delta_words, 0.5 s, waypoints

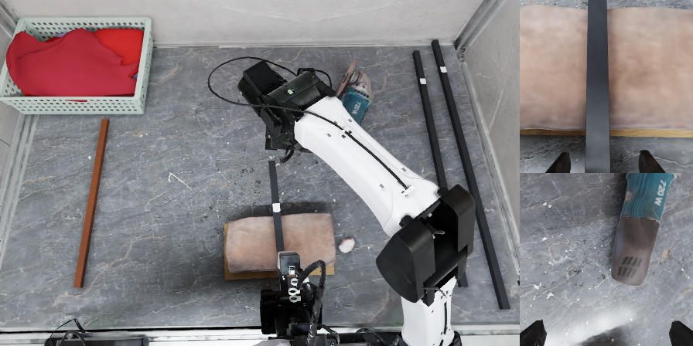R 99 635 331, 33 88 33, 94 -27 -20, 93. L 48 701 56, -6 73 68, 100 1 8, 51. Camera 781, 0 93 37, 100 0 0

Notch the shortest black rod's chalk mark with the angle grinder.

R right 64 down 35 away 62 tipaway 11 cw 8 tipright 11 open 1 L left 3 up 13 away 11 tipaway 9 ccw 1 close 1
